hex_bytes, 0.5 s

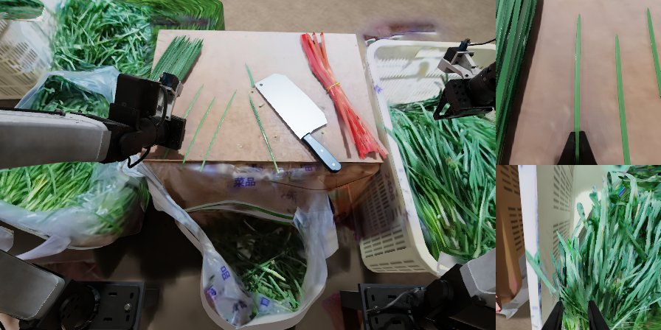R 445 497 349, -6 99 9, 99 5 10, 26. L -168 547 348, 20 79 59, 95 0 -32, 5. Camera 561, 0 91 41, 100 0 0

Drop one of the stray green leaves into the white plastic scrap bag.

8095188138298E479DB9D8777F874B7F38347FCF8E
